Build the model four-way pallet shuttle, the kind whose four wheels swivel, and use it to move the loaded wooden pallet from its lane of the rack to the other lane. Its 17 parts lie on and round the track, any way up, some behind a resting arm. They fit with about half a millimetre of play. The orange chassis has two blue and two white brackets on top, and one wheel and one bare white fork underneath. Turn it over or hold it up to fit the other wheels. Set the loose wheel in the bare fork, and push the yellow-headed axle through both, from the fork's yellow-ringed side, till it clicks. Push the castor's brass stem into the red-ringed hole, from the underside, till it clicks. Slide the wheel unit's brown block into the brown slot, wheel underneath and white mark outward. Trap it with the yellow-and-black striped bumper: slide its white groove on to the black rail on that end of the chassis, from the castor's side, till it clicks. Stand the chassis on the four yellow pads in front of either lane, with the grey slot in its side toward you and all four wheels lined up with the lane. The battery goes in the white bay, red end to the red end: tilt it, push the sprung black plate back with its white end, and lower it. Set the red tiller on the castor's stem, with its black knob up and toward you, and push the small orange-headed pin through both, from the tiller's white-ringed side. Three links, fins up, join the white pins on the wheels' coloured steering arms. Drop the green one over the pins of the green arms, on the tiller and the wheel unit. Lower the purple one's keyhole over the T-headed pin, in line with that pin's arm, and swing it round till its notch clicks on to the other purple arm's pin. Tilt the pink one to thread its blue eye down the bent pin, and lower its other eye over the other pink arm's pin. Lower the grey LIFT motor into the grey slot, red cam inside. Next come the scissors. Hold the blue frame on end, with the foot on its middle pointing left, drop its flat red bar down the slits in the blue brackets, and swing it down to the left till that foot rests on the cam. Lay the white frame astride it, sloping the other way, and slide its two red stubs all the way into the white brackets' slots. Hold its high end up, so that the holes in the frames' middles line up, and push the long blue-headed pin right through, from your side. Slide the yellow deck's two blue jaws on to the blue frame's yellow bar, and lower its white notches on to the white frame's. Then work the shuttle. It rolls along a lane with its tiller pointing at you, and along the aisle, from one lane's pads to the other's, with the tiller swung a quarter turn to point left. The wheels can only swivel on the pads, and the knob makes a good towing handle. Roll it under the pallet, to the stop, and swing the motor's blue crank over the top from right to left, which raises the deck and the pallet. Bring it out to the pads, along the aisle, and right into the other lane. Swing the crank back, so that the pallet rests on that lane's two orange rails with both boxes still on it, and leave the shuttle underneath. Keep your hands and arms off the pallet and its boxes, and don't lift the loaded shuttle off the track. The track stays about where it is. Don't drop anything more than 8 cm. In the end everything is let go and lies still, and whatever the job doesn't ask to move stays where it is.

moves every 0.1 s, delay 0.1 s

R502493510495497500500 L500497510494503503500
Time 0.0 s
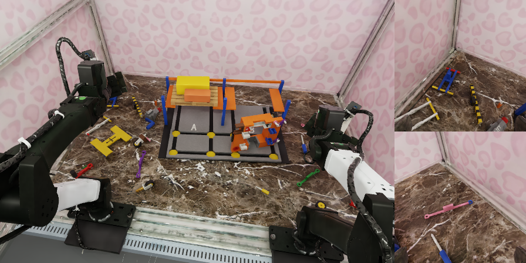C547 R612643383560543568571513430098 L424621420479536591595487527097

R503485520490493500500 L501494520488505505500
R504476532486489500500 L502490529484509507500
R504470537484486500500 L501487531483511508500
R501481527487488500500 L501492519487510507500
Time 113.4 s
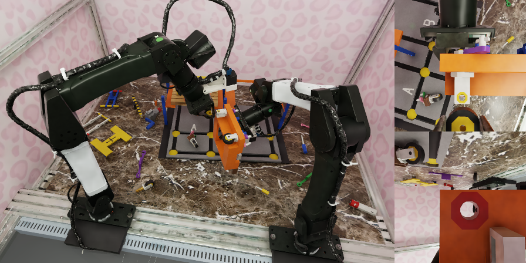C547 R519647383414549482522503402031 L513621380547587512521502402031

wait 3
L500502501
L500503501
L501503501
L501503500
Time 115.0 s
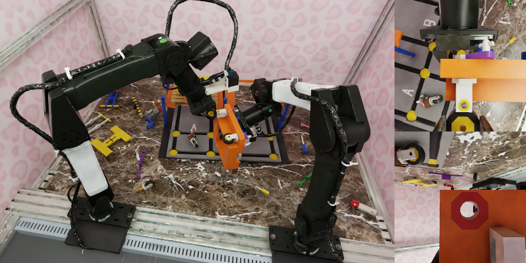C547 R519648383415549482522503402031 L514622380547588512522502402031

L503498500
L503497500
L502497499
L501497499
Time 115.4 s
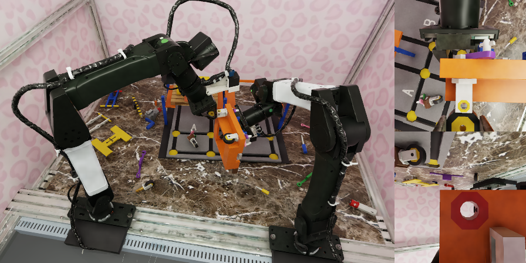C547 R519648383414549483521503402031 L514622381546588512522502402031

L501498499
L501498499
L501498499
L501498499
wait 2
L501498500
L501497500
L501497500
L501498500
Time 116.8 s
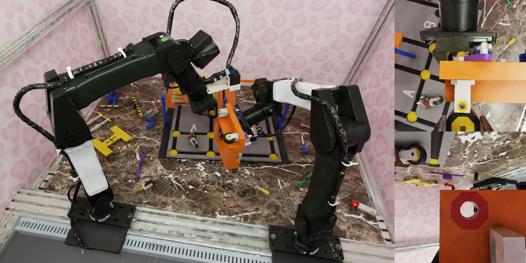C547 R519647383414548483521503402031 L515621381547588512522502402031

L499497501
L499498501
L499499501
L499501501
L500501500
L500502499
L500502500
L500502500
L500502500
L500502500
L500503500
L500502500
L500503500
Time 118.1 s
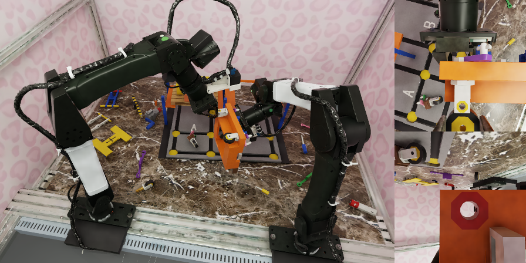C547 R519647383414548483521503402031 L515621381547587512521502402031

L498502499
L497502499
L496501499
L496501499
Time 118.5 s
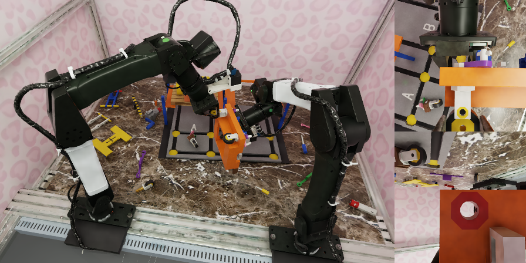C547 R519648383415549483521503402031 L516621381548587512521502402031

L496501499
L496501499
L497500499
L497500499
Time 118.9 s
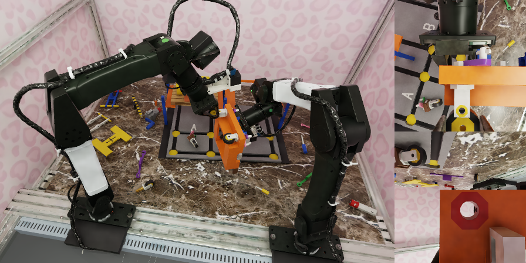C547 R519648383415549483521503402031 L516621381548587512521502402031

L497500499
L498500500
hold
hold
hold
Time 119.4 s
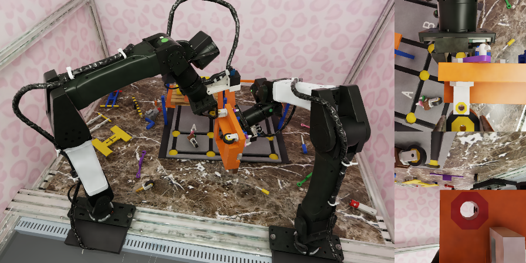C547 R519648383415549483521503402031 L515621380547587512521502402031

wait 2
L502500501
L504500501
L506500501
L508500502
L511501503
L513502503
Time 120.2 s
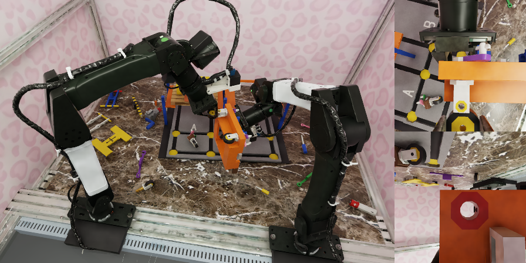C547 R519647383414549483521503402031 L515621380546588512522502402031

L514502504
L514502504
L512502504
L510502504
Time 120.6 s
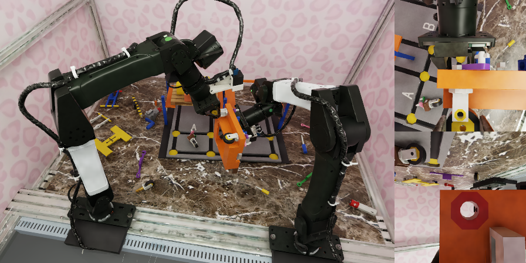C547 R519647383414548483521503402031 L517621381546588512521502402031

L508502503
L507502503
L507503503
L507502503
L507502503
L506502503
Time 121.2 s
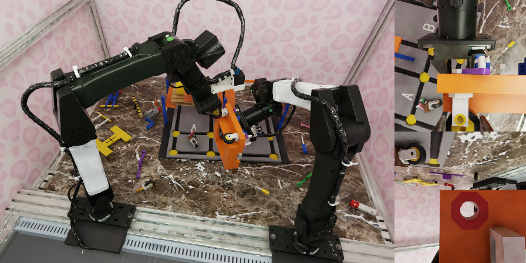C547 R519647383414548483521503402031 L518621381546588512522502402031

L504502502
L502502500
hold
hold
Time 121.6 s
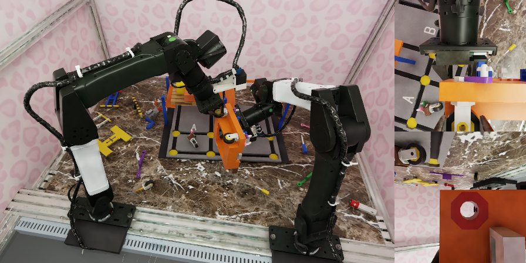C547 R519647383414549483521503402031 L519621382547587513522502402031

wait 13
L499501500499500500514
L499501500499500500513
L499501500499500500512
hold
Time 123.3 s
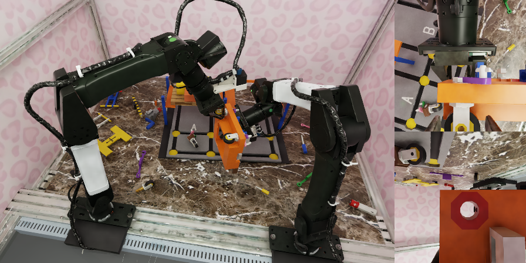C547 R519647383414549483521503402031 L519622381547587512521502402042

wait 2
L494490500
L489481500501499500500
L483470498
L480460498
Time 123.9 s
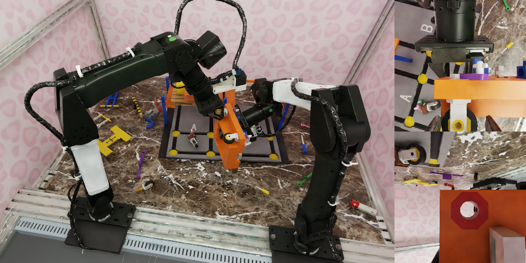C547 R519647383414549483521503402031 L518620380547588511521501402043

L482469498
L486481497
L490492497
L493491498
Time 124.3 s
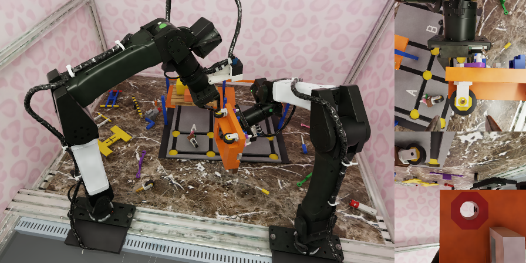C547 R519647383414549483521503402031 L515614380547588512523501403043

L495490499
L495489500
L496489500502501498500
L497490501502501498500
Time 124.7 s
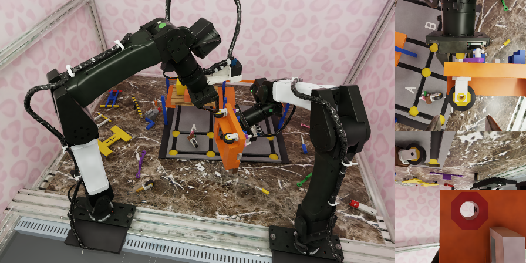C547 R519647383414549483521503402031 L514614380546588511523501403043

L498492499
L499495499
L500498499
hold
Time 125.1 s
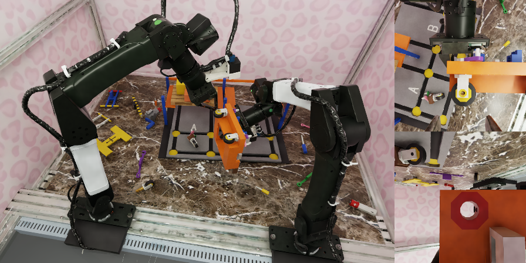C547 R519647383414549483521503402031 L514611380547587512522502402043

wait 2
R510500507500504500490 L500500500500500500491
R521500515500508500490 L500500500500500500491
R531500521500511500490 L500500500500500500494
R539500524500514500490
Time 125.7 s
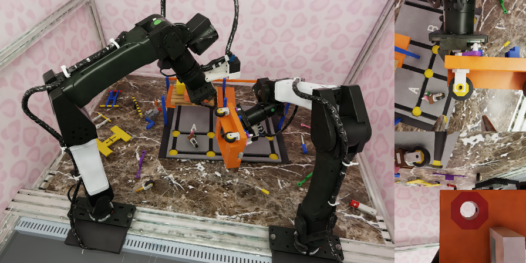C547 R522647386414549486517503402031 L514611380547587512522502402035

R535500521500512500490
R534500518500512500490
R535500517500512500490
R537500517500512500490
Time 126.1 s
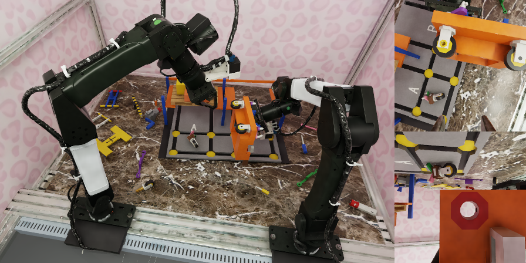C547 R535648393413549500502503400031 L514611380547587512522502402034

R540500516500513500490
R541499515500513500490
R540499514500513500490
R541499512500513500490 L508505499500503501500
